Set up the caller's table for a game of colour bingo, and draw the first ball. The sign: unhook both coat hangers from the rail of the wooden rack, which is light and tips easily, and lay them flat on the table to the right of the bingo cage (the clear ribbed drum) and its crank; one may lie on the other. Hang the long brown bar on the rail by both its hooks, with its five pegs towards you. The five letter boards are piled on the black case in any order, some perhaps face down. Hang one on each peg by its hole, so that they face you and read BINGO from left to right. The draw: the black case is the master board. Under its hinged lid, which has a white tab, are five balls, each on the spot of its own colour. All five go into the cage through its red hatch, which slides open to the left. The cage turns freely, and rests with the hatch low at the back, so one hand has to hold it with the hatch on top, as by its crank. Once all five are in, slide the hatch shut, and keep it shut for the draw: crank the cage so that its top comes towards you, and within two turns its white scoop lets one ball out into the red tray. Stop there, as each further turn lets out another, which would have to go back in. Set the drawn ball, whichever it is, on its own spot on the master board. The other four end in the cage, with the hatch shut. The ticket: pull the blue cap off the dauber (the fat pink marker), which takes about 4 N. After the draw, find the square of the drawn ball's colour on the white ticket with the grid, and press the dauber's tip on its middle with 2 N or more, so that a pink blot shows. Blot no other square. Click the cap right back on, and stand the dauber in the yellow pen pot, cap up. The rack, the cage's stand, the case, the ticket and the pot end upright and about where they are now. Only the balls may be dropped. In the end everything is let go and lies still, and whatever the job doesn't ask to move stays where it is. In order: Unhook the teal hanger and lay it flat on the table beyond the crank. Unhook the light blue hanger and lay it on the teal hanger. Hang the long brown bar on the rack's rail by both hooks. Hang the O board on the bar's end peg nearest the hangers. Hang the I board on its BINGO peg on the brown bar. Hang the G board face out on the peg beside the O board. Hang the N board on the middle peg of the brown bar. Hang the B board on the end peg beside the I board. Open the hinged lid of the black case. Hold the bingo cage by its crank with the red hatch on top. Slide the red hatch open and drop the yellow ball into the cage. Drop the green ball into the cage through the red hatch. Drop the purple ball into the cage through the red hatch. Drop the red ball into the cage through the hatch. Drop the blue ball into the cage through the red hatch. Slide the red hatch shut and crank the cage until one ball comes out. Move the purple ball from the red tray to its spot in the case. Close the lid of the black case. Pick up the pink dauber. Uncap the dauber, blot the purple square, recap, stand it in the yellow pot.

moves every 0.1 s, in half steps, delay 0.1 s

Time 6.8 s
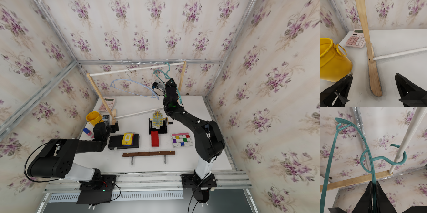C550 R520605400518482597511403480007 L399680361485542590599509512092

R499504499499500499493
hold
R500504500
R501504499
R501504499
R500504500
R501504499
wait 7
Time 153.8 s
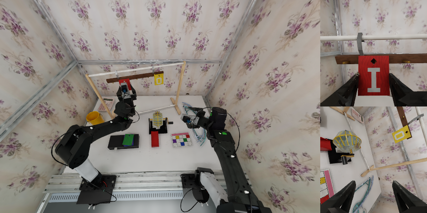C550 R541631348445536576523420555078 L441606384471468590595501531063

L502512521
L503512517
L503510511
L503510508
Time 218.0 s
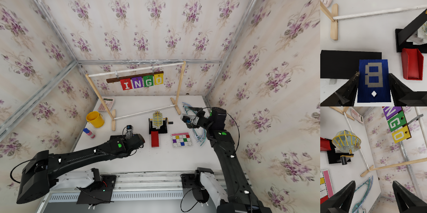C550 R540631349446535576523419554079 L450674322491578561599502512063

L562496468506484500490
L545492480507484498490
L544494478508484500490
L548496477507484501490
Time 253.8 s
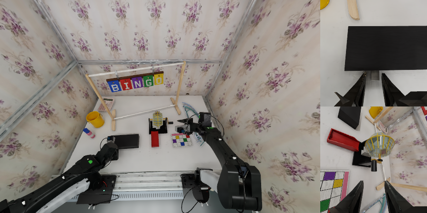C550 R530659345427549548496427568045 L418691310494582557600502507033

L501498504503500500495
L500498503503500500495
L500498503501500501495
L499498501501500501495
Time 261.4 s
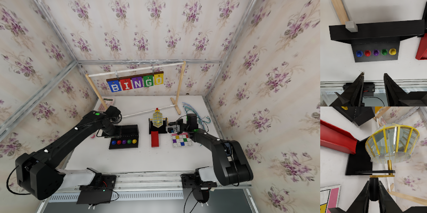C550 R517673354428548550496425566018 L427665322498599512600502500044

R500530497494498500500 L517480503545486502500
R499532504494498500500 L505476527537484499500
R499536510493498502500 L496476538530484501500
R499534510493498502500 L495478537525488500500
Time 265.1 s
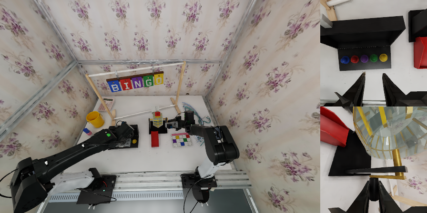C550 R517680364427549549496426567018 L439673321494592539600505502038

R500504497 L546544550532488495500
R500504497 L536536543527490495500
R500504497 L525532538521492495500
R500504497 L517526534520492494500
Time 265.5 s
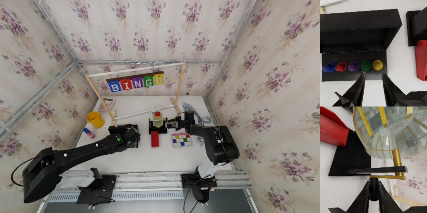C550 R517680364427549549495426567018 L446683324493587548600506503038

R500504497 L512528528515494496500
R500504497 L507526524511494497500
R500504497 L507516521510494498500
R500504497 L506512520510494498500
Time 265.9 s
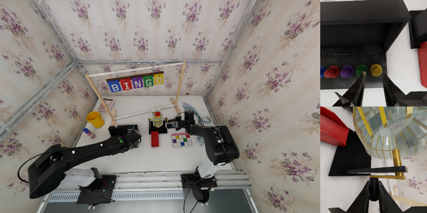C550 R517680364427549549495426567018 L447688326494586551600504504038

R500504497 L503512517508496500500
R500504497 L500518514508496500500
R500504497 L500518514507496501500
R500504497 L500518514507496501500
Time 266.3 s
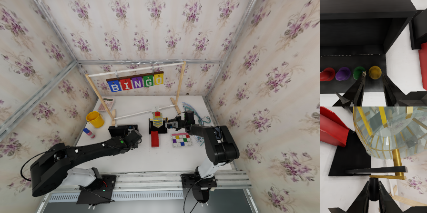C550 R517680364427549549495426567018 L447691327495585552600503505038

R500504497 L502512516507496501500
R500504497 L500506514507496501500
R500504497 L499502513507496501500
R500504497 L500500511507496501500
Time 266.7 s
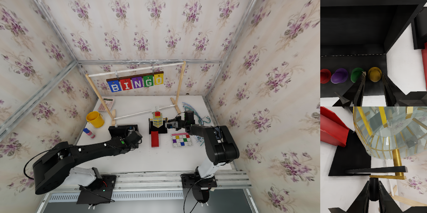C550 R517680364427549549495426567018 L448692327495585552600503505038

R500504497 L497502511506496503500
R500504497 L497502511506496503500
R500504497 L497500509506496503500
R500504497 L499498507
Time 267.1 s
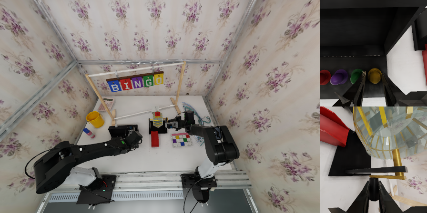C550 R517680364427549549495426567018 L448693328494584553600503505038

R500504497 L500498503
R500504497
R500504497
R500504497
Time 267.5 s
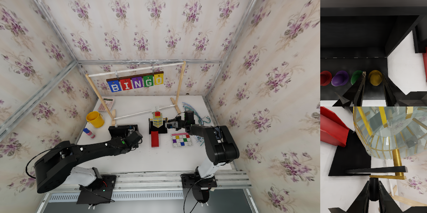C550 R517680364427549549495426567018 L447692329493583555600504507038

R500504497
R500504497
R500504497
R500504497
R500504497 L500502500499500499479
R500504497 L500500500499500499479
R500504497 L500500500499500499489
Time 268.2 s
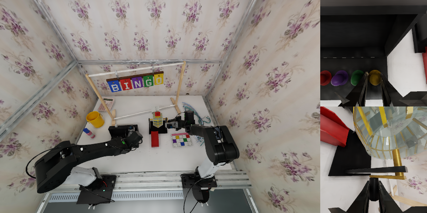C550 R517680364427549549495426567018 L447692328493583555600503507024

R500504497
R500504497
R500504497
R500504497 L500470497499500499506
R500504497 L501438496
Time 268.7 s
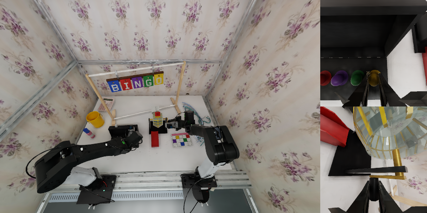C550 R517680364427549549495426567018 L447692328493583555600504507021

R500504497 L514396500501502499500
R500504497 L530366507507502496500
R500504497 L551372519514504500500
R500504497 L563390525518506504500
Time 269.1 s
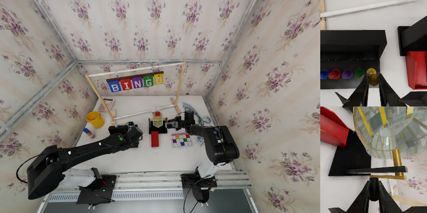C550 R517680364427549549495426567018 L451678330496582557600501506021

R500504497 L571406539523504508500
R500504497 L578412548526504508500
R500504497 L584408557530504507500
R500504497 L587402560534504505500
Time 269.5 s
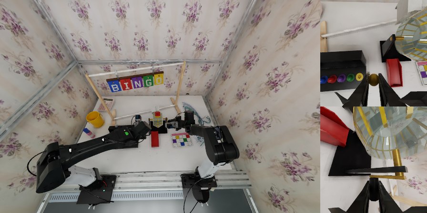C550 R517680364427549549495426567018 L465663336499576565600500502021

R500504497 L589398561535506504500
R500504497 L591398561535506507500
R500504497 L591398561535506507500
R500504497 L594398561535506507500
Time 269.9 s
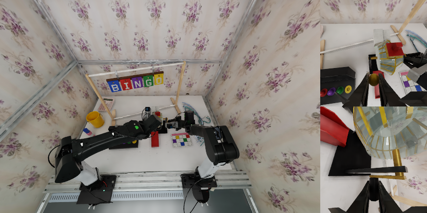C550 R517680364427549549495426567018 L479651344501567575600500498021

R500504497 L559428540527504507500
R500504497 L526456522518502507500
R500504497 L502476507510500507500
R500504497 L502480507509500503500
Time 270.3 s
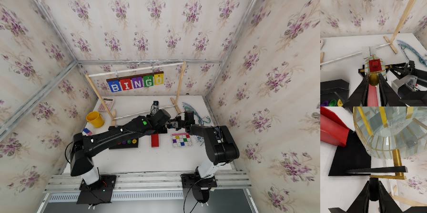C550 R517680364427549549495426567018 L491641351503557582600502495021

R500504497 L503482506507498501500
R500504497 L504482504506498500500
R500504497 L504482504
R500504497 L504488501
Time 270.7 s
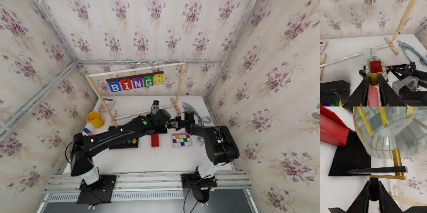C550 R517680364427549549495426567018 L490640352502556583600503496021

R500504497
R500504497
R500504497
R500504497
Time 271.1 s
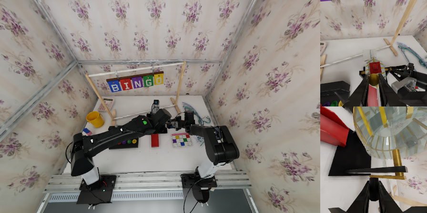C550 R517680364427549549495426567018 L491638352502554584600503496021

R500504497
R500504497
R500504497 L517506514503498500500
R500504497 L534510531507496498500
R500504497 L549512542510492498500
R500504497 L552514547511492500500
R500504497 L539512538511492497500
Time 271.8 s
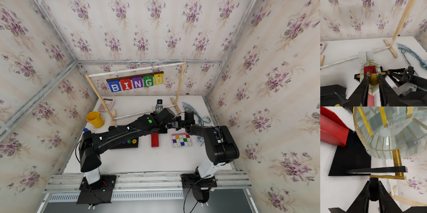C550 R517680364427549549495426567018 L496641356499553585600504498021

R500504497 L523514525510494496500
R500504497 L502512513508496497500
R500504497 L490512507507498496500
R500504497 L475512503
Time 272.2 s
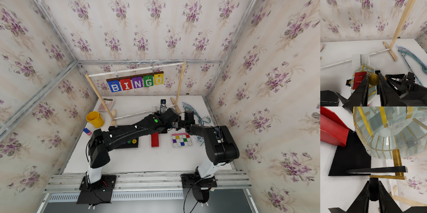C550 R517680364427549549495426567018 L500643360497550587600504501021

R500504497 L460504501
R500504497 L453482499504498493500
R500504497 L449482498
R500504497 L445484502
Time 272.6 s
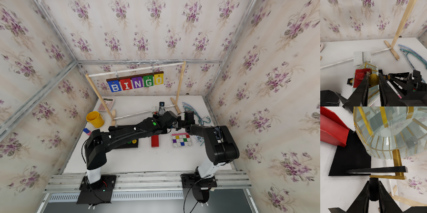C550 R517680364427549549495426567018 L497646359497548588600505500021

R500504497 L445488505
R500504497 L453488505
R500504497 L466488506
R500504497 L476488507
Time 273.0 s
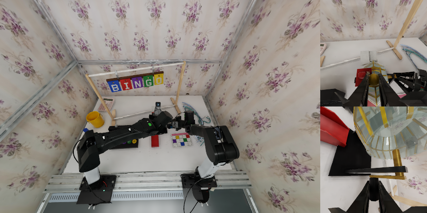C550 R517680364427549549495426567018 L492646358497548588600505501021

R500504497 L479488507
R500504497 L480488506
R500504497 L480488506
R500504497 L480488506
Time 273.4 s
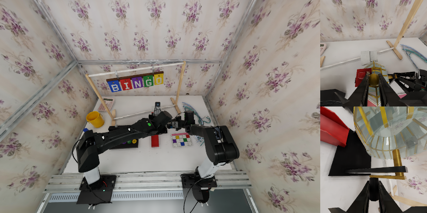C550 R517680364427549548495426567018 L492646358497548588600505500021

R500504497 L489486506
R500504497 L501486504
R500504497 L510490501
R500504497 L517490500
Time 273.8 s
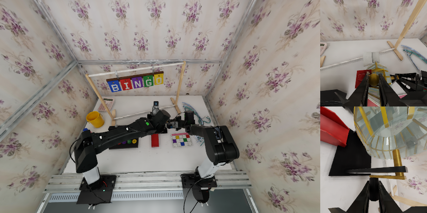C550 R517680364427549548495426567018 L490645359497548587600504501021

R500504497 L523490500
R500504497 L528492500
R500504497 L524502498
R500504497 L520514497
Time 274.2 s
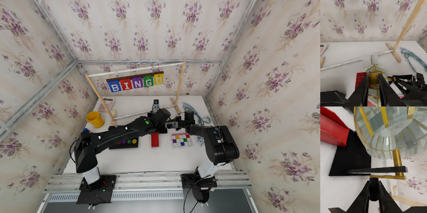C550 R517680364427549548495426567018 L491642360498547588600502501021

R501504499 L514522497497500506500
R500504497 L514522497
R500504497 L514520497
R500504497 L513516498
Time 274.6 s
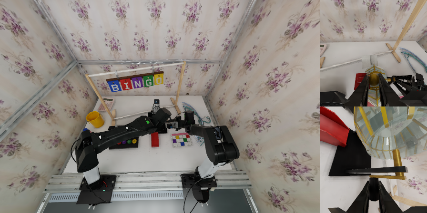C550 R517680364427549548495426567018 L491642360498548588600502501021

R500504497 L510508496
R500504497 L507498496
R500504497 L503494497
R500504497 L500494500
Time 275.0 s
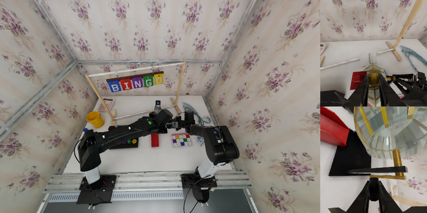C550 R517680364427549548495426567018 L493644360497548587600504501021

R500504497
R501504499
R500504497
R500504497
R501504499 L500500500499500499514
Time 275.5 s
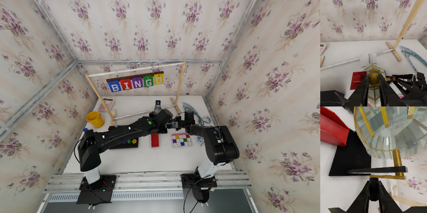C550 R517680364427549548495426567018 L493644360497548588600504501021

R501504499 L500498500499500499511
R500504497 L500500500500500500506
R500504497
R500504497
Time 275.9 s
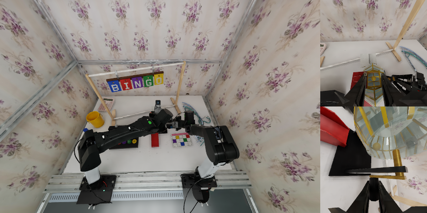C550 R517680364427549548495426567018 L493644360497548588600504502032

R500504497
R500504497 L498478476
R500504497 L499454452
R500504497 L477466438494500500500
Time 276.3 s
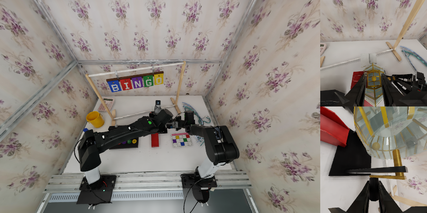C550 R517680364427549548495426567018 L493644359497548588600504502032

R500504497 L451478436490498496500
R500504497 L441488457490496496500
R500504497 L433518466487494499500
R500504497 L435544470483496500500
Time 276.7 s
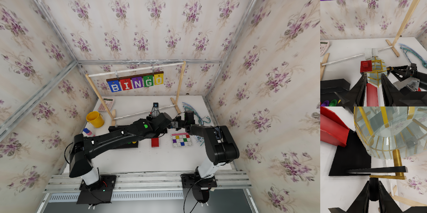C550 R517680364427549548495426567018 L490640350498551586600503501032

R500504497 L423564467477498500500
R500504497 L442544477482498499500
R500504497 L445534477483498495500
R500504497 L444536474483498492500
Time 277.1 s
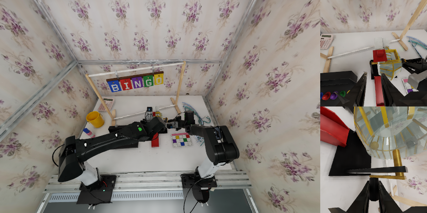C550 R517680364427549548495426567018 L480647346495557582600506503032

R500504497 L429552467480498495500
R500504497 L447538477484498493500
R500504497 L450536477484500493500
R501504499 L449542475483500492500
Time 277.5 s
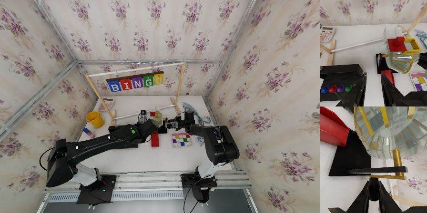C550 R517680364427549548495426567018 L470653341493563577600506504032

R500504497 L433554468480498495500
R500504497 L452538478484498493500
R500504497 L456538477484500493500
R500504497 L452544472483500492500
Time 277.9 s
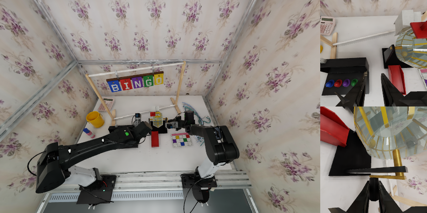C550 R517680364427549548495426567018 L462660338493569572600506505032

R500504497 L433556466480500495500
R501504499 L452540475483500495500
R500504497 L457538475484500493500
R500504497 L454544472483502495500
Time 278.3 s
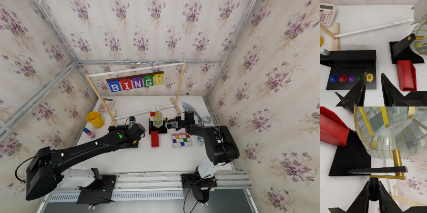C550 R517680364427549548495426567018 L453666334492574567600505507032

R500504497 L436560463479502496500
R501504499 L452544472483502497500
R500504497 L461546476484504496500
R500504497 L466554478486504495500
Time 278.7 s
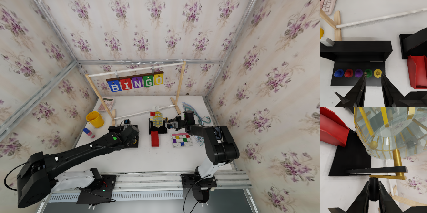C550 R517680364427549548495426567018 L444673330491579560600505508032

R500504497 L460560475484504496500
R501504499 L474560483490504496500
R500504497 L494550494494506494500
R500504497 L503546500497506494500
